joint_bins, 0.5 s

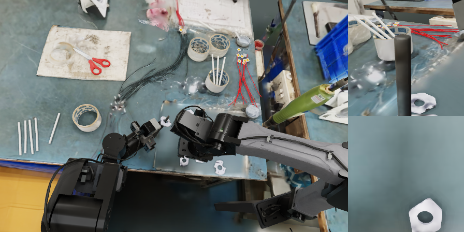R joints 49 107 85 -57 1 72, 252 -15 80, 11 11 -99, -38 -91 -15, 46. L joints -21 119 36 80 45 10, 356 45 92, 39 -92 -5, -92 -38 -13, 7. Camera 128 152 744, 35 -22 -91, -26 -96 13

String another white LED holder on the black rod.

128 132 128 128 128 127 126 128 128 128 128 128 128 0
